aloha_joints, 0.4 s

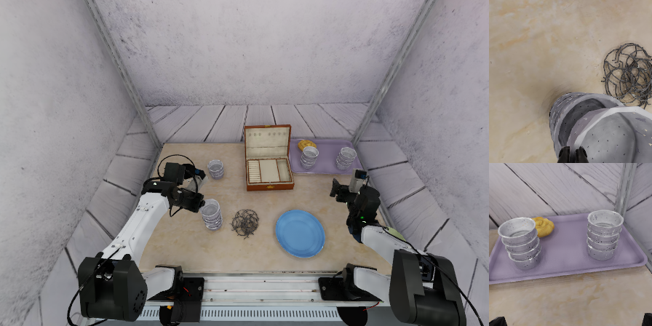R joints -8 67 19 32 -1 1, 354 -359 166, 95 -15 -28, -15 -99 0, 92. L joints -4 70 55 -52 21 15, 265 224 160, 33 -38 -87, -44 -87 22, 5. Camera -121 50 851, 65 1 -76, 0 -100 -1
[-0.072, 1.223, 0.955, -0.914, 0.371, 0.267, 0.06, -0.148, 1.164, 0.324, 0.566, -0.012, 0.012, 1.00]

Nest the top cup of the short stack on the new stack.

[-0.067, 1.214, 0.881, -0.800, 0.379, 0.265, 0.00, -0.148, 1.164, 0.324, 0.566, -0.012, 0.012, 1.00]
